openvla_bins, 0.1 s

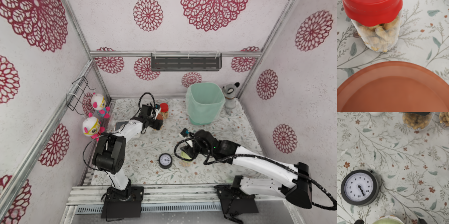R 90 183 753, -58 10 81, 61 -61 51, 46. L -81 63 953, 34 4 94, 86 39 -33, 84. Camera 901, 1 -63 -78

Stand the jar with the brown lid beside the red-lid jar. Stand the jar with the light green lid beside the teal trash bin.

135 134 127 127 129 125 237 122 121 134 129 123 122 119
